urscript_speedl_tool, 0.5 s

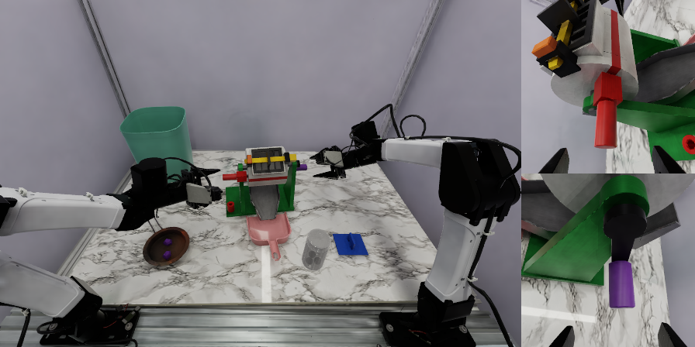R 199 483 621, -80 52 29, -9 -58 81, 60. L -123 444 495, 78 21 59, 8 90 -42, 60. Camera 636, 1 64 77, 100 -1 0

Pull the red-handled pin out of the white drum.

speedl(in_tool([0.000, 0.000, 0.000, 0.00, 0.01, 0.01]), a=5) # right
rq_move(91) # right
speedl(in_tool([0.000, 0.000, 0.000, 0.00, 0.00, 0.00]), a=5) # left
rq_move(93) # left
